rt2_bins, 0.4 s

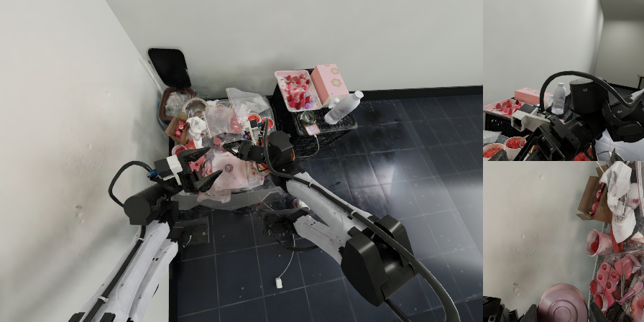R 306 8 188, 39 89 -21, 20 -30 -93, 37. L 229 55 285, 38 -89 24, -92 -37 9, 74. Camera 112 2 654, 28 -8 -96, -11 -99 5

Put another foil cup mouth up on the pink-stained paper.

0 107 127 154 169 161 145 165 128 128 128 129 127 128 48
